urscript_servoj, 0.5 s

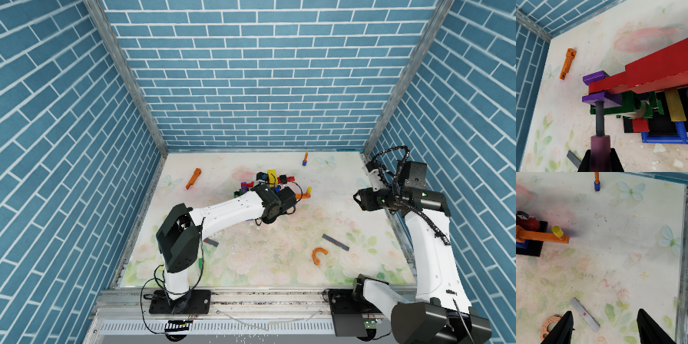R joints -15 61 67 -60 -18 -22, 274 -321 257, 60 14 -78, 23 -97 0, 54. L joints -56 107 89 -70 -53 -49, 308 86 188, 67 43 -60, 9 -86 -51, 14. Camera -123 35 861, 64 0 -77, 0 -100 -1
servoj([-0.2599, 1.0675, 1.1735, -1.0527, -0.3139, -0.3848]) # right
rq_move(109) # right
servoj([-0.9818, 1.8644, 1.5451, -1.2264, -0.9319, -0.8538]) # left
rq_move(217) # left

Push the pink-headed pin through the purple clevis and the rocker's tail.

rq_move(108) # right
servoj([-0.9671, 1.8716, 1.5579, -1.2156, -0.9314, -0.8330]) # left
rq_move(255) # left
